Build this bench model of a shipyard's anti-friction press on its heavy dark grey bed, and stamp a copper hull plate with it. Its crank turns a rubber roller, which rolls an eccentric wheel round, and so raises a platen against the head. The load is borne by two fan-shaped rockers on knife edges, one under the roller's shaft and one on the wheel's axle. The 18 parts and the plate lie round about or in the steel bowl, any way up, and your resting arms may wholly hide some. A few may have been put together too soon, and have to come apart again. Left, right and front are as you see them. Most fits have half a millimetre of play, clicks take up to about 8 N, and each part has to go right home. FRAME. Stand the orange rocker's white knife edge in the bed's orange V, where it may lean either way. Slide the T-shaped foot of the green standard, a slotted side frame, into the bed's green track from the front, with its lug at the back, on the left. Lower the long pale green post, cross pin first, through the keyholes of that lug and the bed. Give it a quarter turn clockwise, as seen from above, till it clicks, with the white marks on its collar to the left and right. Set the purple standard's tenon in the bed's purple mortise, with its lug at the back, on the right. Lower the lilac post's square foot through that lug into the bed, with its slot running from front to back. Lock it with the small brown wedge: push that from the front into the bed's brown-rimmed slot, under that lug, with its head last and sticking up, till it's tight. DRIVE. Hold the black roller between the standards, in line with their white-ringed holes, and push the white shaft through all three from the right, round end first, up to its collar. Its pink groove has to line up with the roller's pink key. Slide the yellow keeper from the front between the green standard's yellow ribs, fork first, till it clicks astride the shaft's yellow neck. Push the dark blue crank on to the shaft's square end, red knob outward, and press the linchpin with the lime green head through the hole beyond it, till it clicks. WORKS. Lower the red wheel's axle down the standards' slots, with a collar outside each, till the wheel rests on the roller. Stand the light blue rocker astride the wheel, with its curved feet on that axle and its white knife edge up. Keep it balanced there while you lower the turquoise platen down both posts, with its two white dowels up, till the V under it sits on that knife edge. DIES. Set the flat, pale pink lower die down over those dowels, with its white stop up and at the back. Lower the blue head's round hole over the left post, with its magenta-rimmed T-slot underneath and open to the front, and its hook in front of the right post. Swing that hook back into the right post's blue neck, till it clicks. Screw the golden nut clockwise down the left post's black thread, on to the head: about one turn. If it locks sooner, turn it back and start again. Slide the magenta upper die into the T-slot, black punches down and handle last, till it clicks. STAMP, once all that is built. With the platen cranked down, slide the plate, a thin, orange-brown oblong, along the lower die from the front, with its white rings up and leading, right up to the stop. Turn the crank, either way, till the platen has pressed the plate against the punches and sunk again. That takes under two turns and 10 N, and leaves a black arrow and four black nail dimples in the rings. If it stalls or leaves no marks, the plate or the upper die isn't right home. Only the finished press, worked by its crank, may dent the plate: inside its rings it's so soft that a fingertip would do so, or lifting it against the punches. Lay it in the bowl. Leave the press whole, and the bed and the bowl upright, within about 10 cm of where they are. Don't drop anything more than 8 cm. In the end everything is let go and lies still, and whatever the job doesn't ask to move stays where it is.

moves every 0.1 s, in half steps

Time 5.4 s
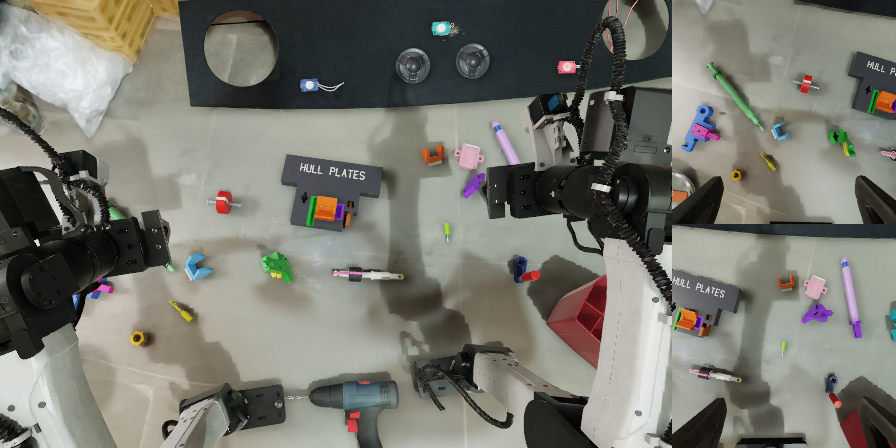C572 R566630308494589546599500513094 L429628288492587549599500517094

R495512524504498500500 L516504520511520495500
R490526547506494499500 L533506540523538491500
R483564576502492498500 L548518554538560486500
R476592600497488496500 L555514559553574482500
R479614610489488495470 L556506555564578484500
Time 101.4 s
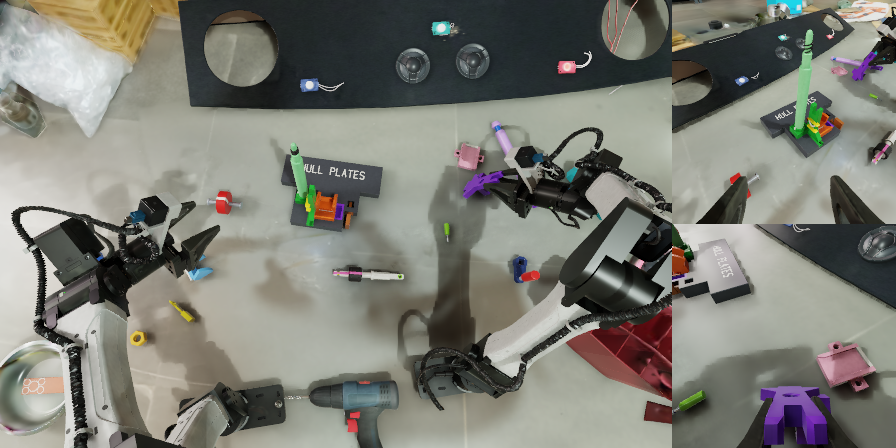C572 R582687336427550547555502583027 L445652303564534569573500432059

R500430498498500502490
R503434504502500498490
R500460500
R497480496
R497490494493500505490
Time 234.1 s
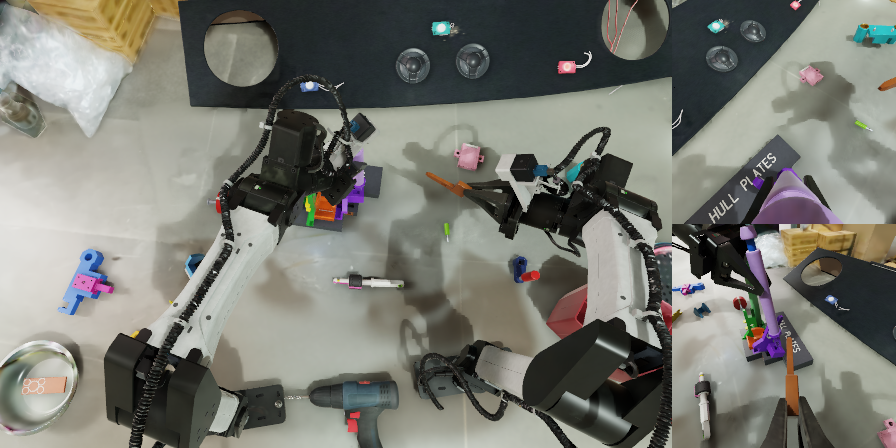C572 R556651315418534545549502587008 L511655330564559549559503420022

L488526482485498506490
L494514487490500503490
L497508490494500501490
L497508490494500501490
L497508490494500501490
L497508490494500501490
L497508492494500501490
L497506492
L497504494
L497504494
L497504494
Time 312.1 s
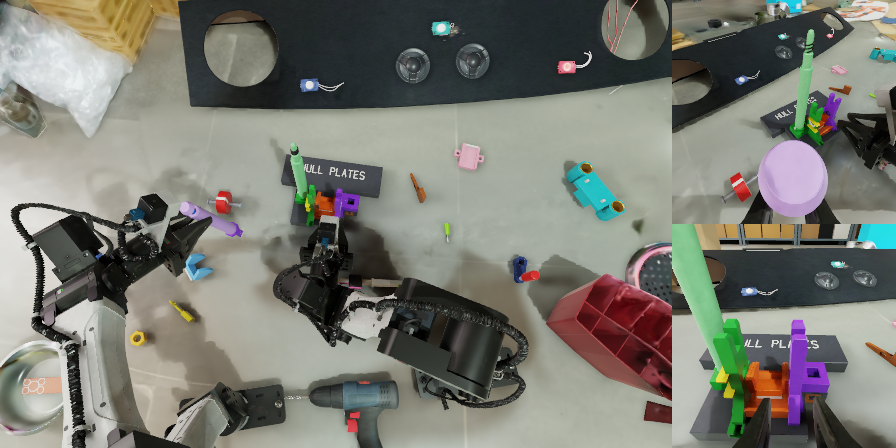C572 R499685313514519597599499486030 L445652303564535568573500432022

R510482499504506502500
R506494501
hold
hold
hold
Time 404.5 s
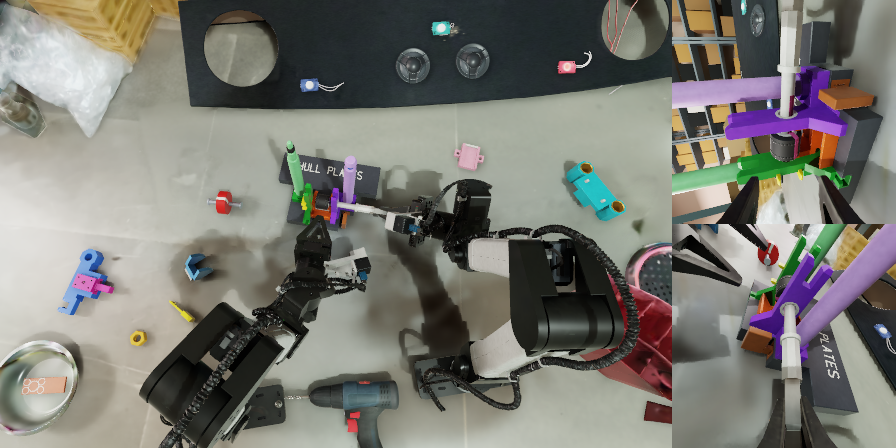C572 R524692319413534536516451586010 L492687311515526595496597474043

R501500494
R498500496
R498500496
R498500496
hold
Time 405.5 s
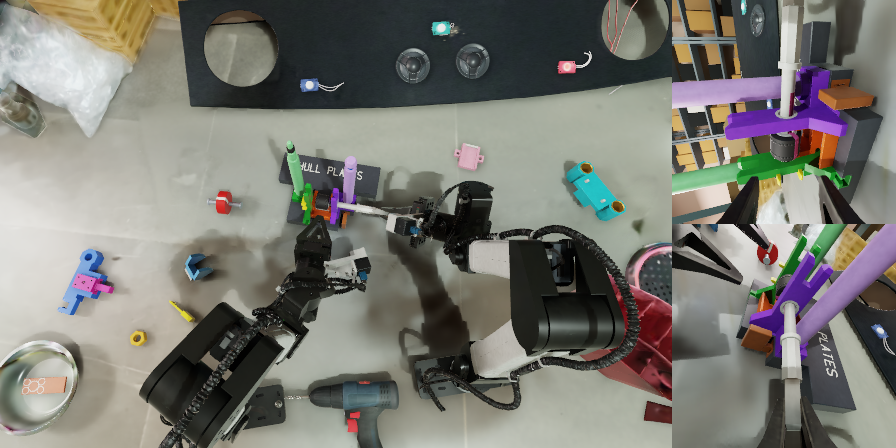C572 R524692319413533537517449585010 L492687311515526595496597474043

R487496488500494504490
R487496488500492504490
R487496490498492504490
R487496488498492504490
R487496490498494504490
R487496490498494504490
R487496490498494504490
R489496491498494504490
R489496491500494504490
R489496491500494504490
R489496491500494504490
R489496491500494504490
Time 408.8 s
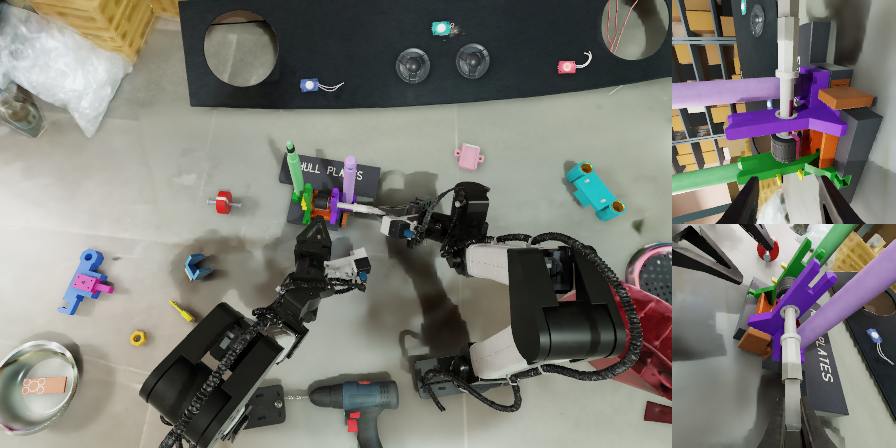C572 R523691319415535539514444582010 L492687311515526595496597474043

R482492500
R482494500
R482494500
R480494502
R480494502
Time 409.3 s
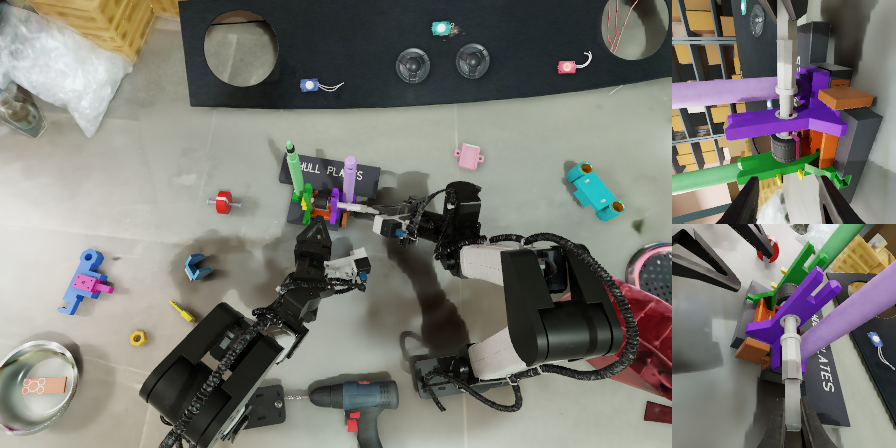C572 R519690319415536540514444581010 L492687311515526595496597474043

R476494501
R471494503
R466494502504496502490
R460494501506494503490
R462494501506494501490
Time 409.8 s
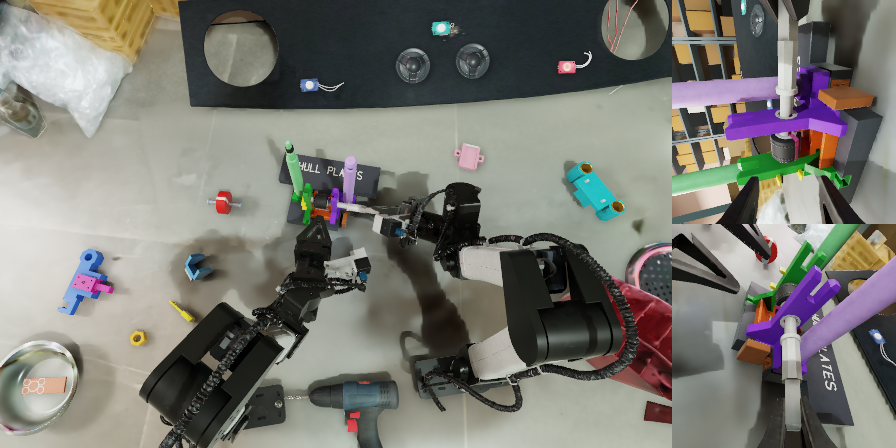C572 R519690319416536540516446582010 L492687311515526595496597474043

R462492501508494501490
R462492501508494501490
R462492501508494501490
R461492503508492501490
R461492503508492501490
R461492503508492501490
R461492503508492501490
R461492503508492501490
R461492503508492501490
R461492503508492501490
R461492503508492501490
R461492503508492501490
R475490493506490503490
R488488482505488505490
R484488484505490505490
R479490487505492505490
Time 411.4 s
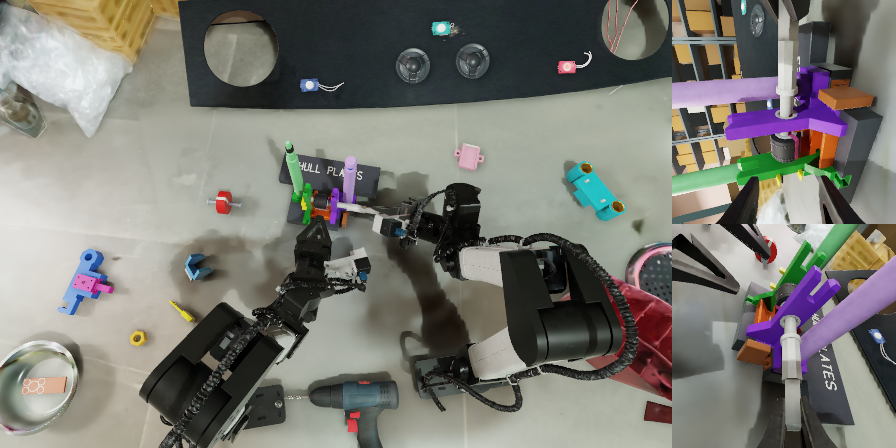C572 R519690319416536540517446582010 L492687311515526595496597474043

R473490487503492504490
R469490488503490504490
R465488490503490504490
R461488491505490505490
R457488491505490505490
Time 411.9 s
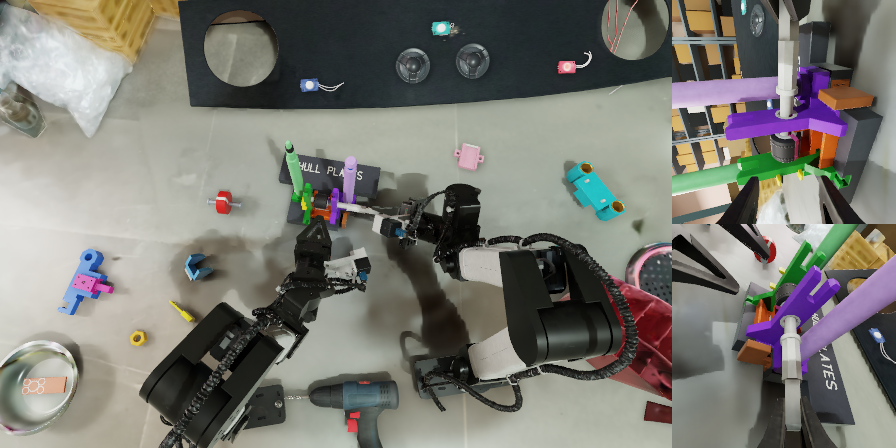C572 R519690319416535541517446583010 L492687311515526595496597474043

R453488492505490505490
R449488492506488503490
R447488491506488503490
R447488491508488503490
R447488491508488503490
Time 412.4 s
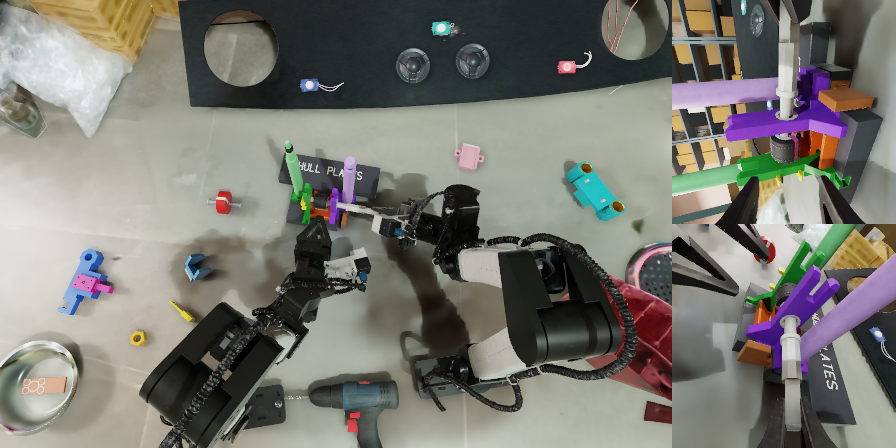C572 R519691319416535541518447583010 L492687311515526595496597474043

R449488492508488503490
R451488492508486503490
R500500500500500500490
R500500500
R508500501
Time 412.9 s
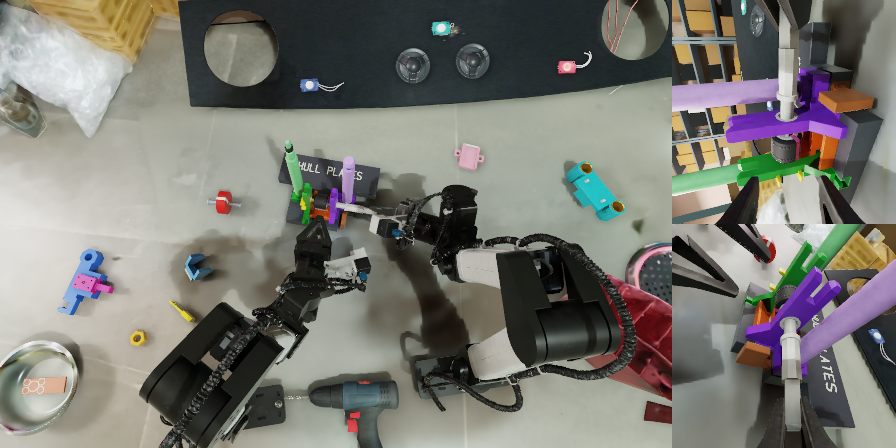C572 R518690319416536541518446582010 L492687311515526595496597474043

R508500501
R508500499500498500518
R508500499498500500518
R508500501498500500515
R522506521501514494500
R524508521501514494500
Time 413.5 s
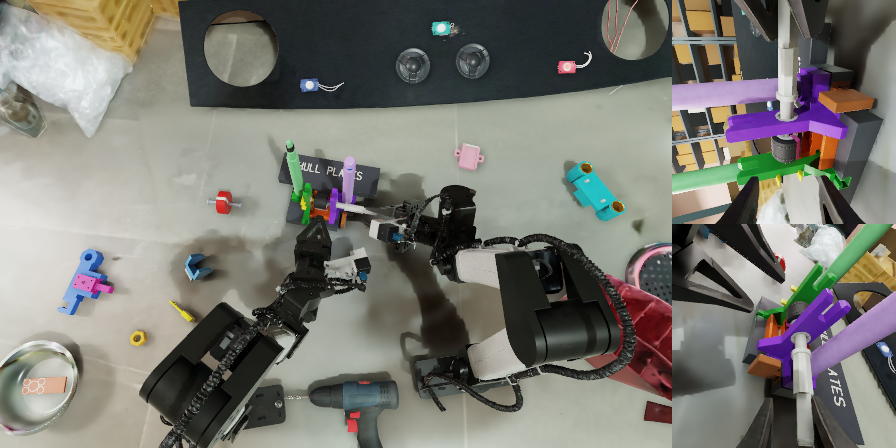C572 R516689316412533535514447583027 L492687311515526595496597474043

R524508521499514494500
R533508508497512494500
R543510495493508493500
R556502487493508493500
R567500482493508493500
R563496492499512494500
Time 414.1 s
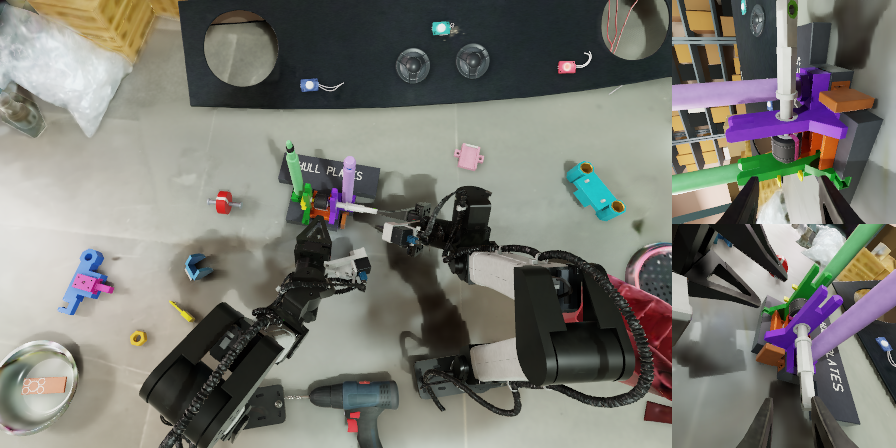C572 R523687313412533534514449585027 L492687311515526595496597474043

R556492507505516493500
R537500511505514493500
R527506513503512490500
R520510517503512490500
R520510519503514490500
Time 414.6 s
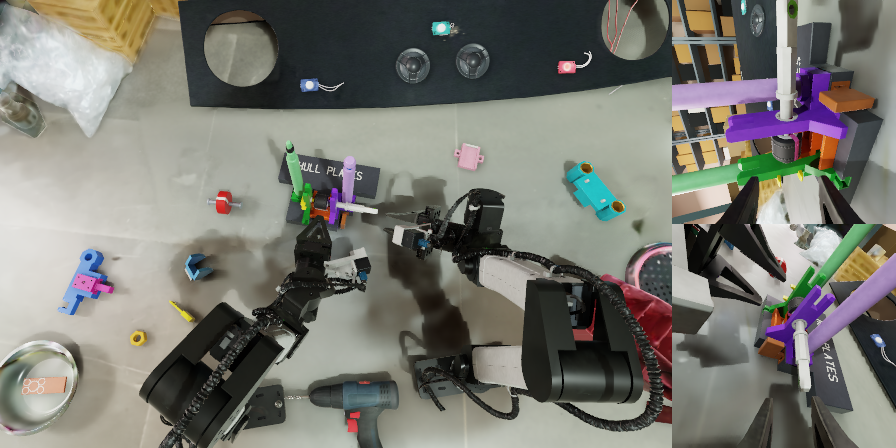C572 R526686311412533534514449585027 L492687311515526595496597474043

R519506523505514491500
R521506523505514491500
R519506523505514491500
R518506520505512491500
R512506518505510493500
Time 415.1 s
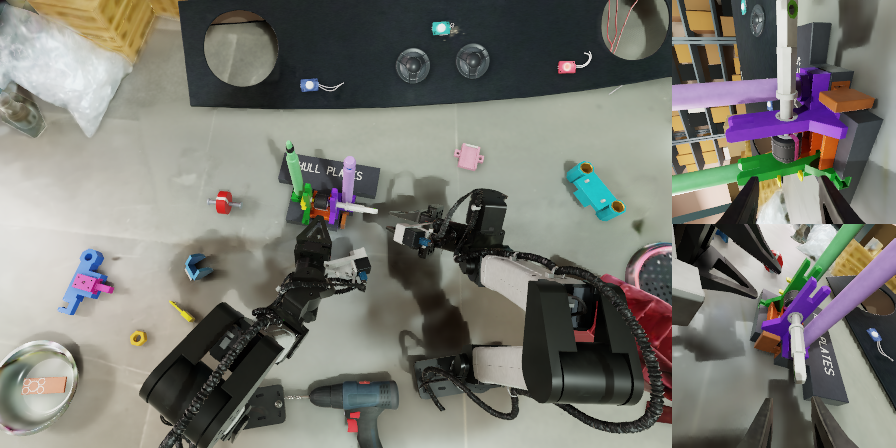C572 R527686313414534538516448584027 L492687311515526595496597474043

R508504513505506495500
R505502509504504497500
R501500506
hold
hold
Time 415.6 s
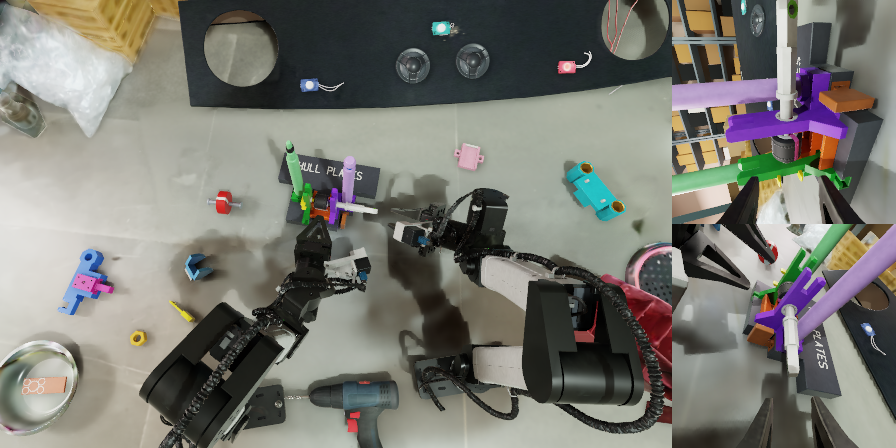C572 R528686314416536541517446582027 L492687311515526595496597474043

hold
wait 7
R499506490483498508500
R500510482466496516500
R498512484446494526472
R495510489433492534472
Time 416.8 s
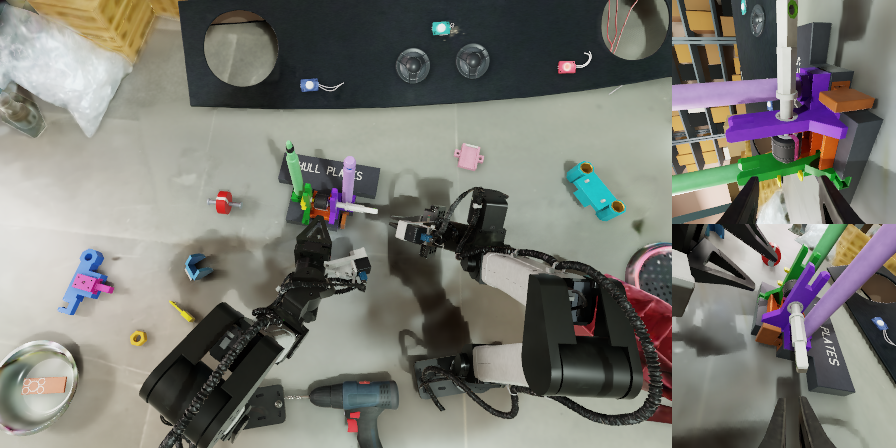C572 R529688313414536536519457588005 L492687311515526595496597474043

R492504503431490538490
R489500505431490540500
R490500503439490537500
R488498501446490532500
R488494501461492525500
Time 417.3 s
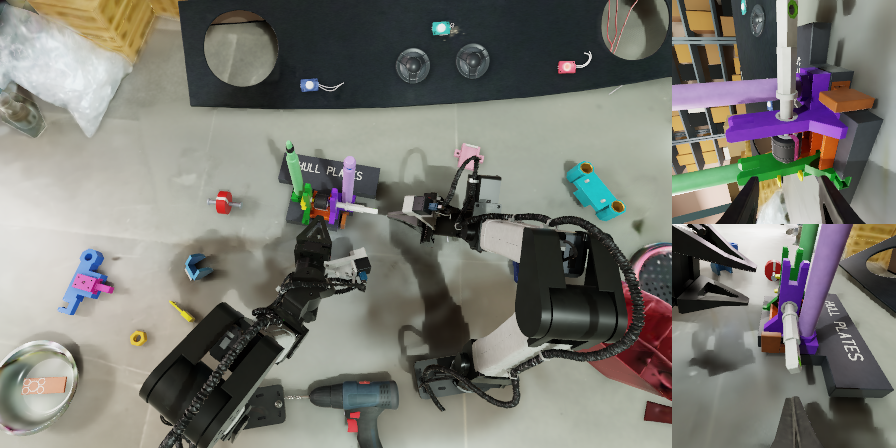C572 R528691317407531522520490597000 L492687311515526595496597474043

R490492503472494519500
R490490499480494516500
R492490497484496512500
R494490497487496510500
R495492495489496511500
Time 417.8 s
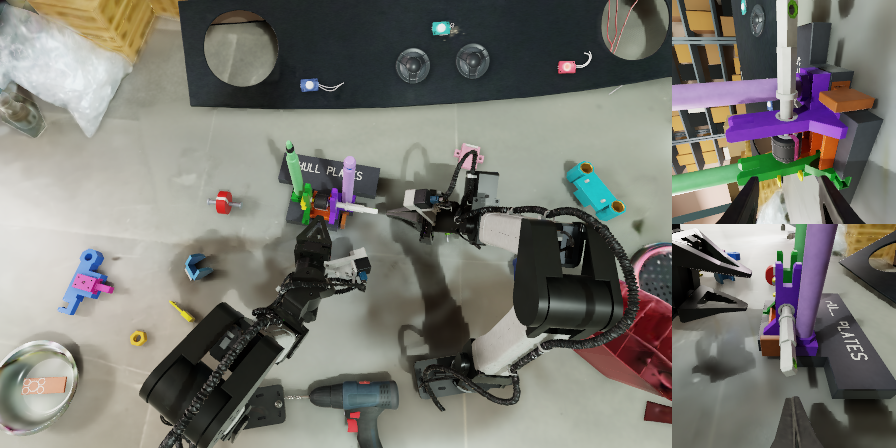C572 R527691318406529520520496598000 L492687311515526595496597474043

R495490495489496511500
R495490495489496511500
R496492498491498507500
R498496498493498505500
hold
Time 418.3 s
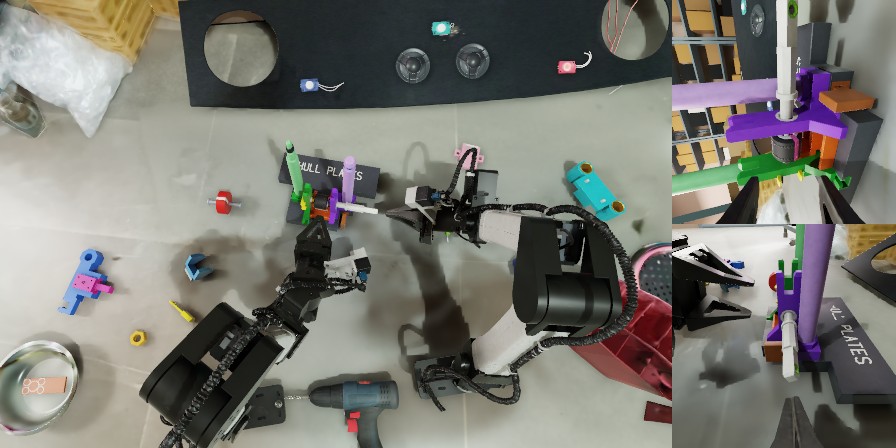C572 R527690317405526518518500598000 L492687311515526595496597474043

hold
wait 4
R500500502
R498500504
R496500503
R495500505
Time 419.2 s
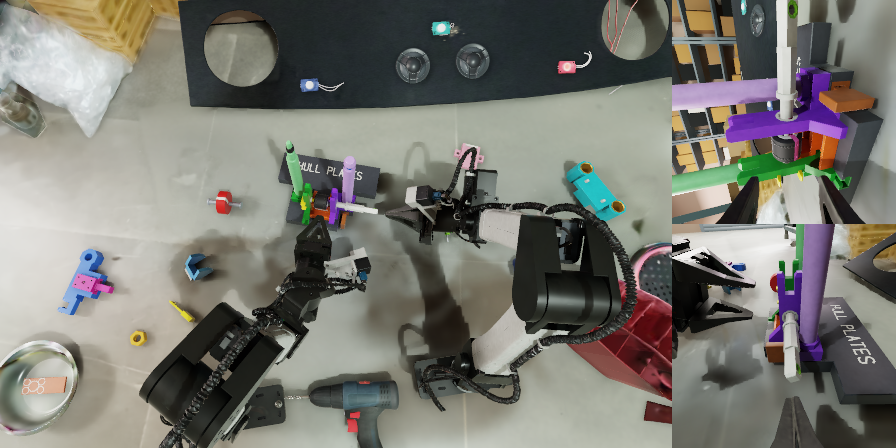C572 R527690317405525517518503598000 L492687311515526595496597474043

R493500505
R493500505
R491500505504502498500
R491500505
R491500505504502497500
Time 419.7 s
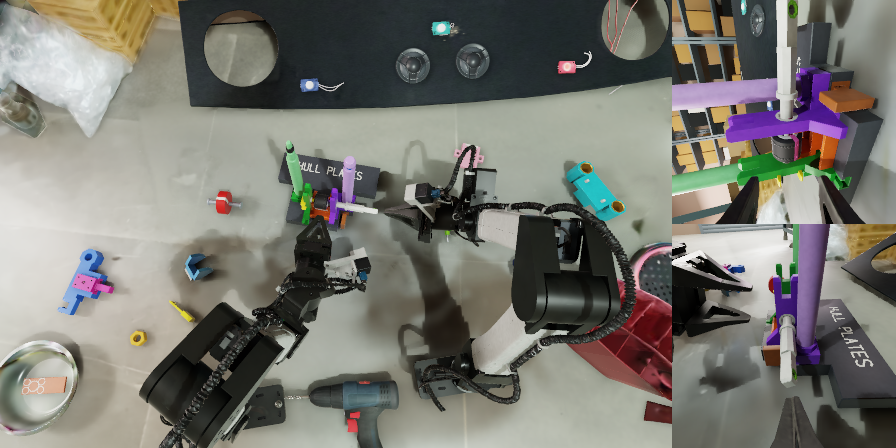C572 R526689318405525517518503598000 L492687311515526595496597474043

R492502499
R490504497
R490504497
R490506497
R492506499504502497500
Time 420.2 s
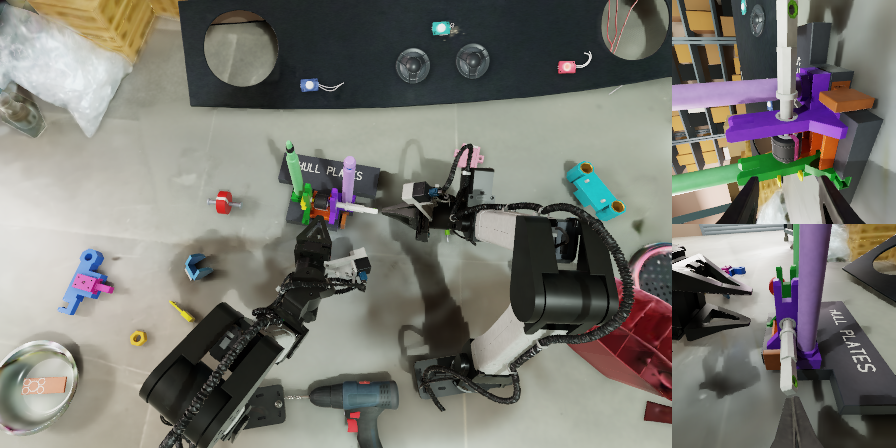C572 R524689318404524517518504598000 L492687311515526595496597474043

R492504499505502495500
R492506499505502495500
R490504499504502497500
R488504501504502497500
R486504500504502497500
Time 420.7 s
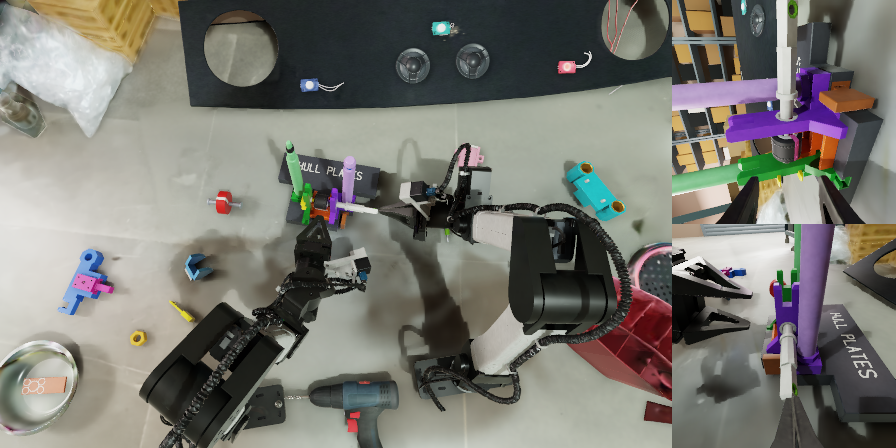C572 R523688319404523516517503598000 L492687311515526595496597474043

R484504502505502495500
R482504502505502495500
R478504501505502495500
R476506501505502495500
R476506501505504495500
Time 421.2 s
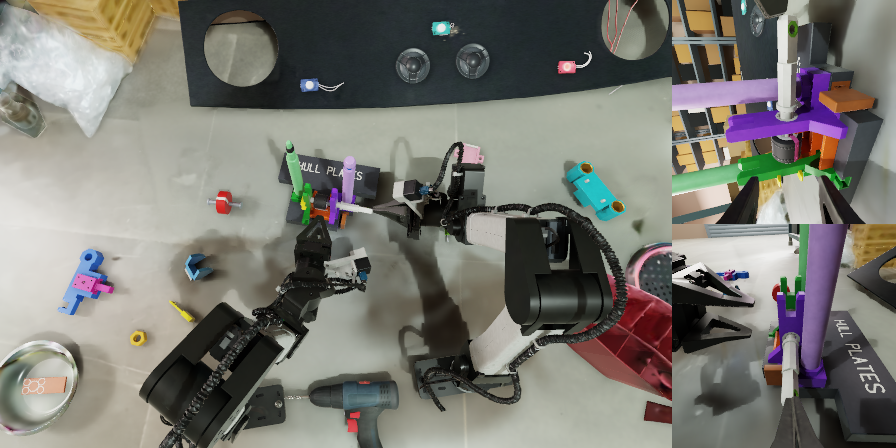C572 R519687319404523514515502599000 L492687311515526595496597474043

R478508499505504495500
R478510497503502494500
R484510498503502494500
R490510499503504494500
R490510499505504495500
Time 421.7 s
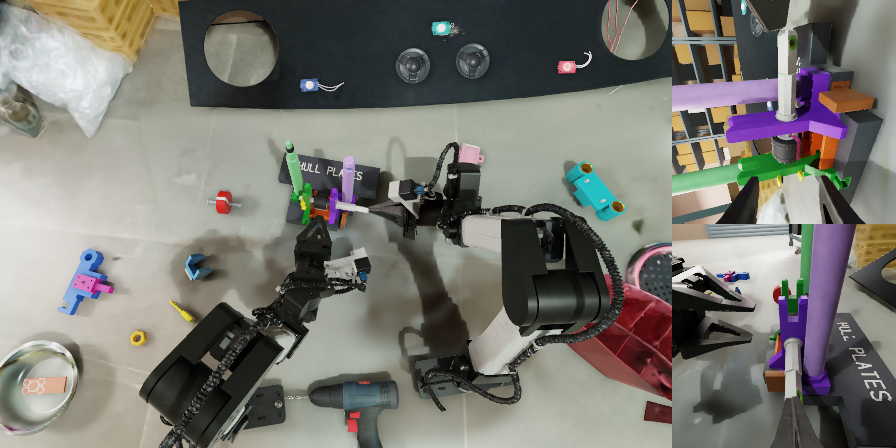C572 R517687319404522514515503599000 L492687311515526595496597474043

R490510499505502495500
R490510499505502495500
R490510499505502495500
R490510499505502495500
R490508499
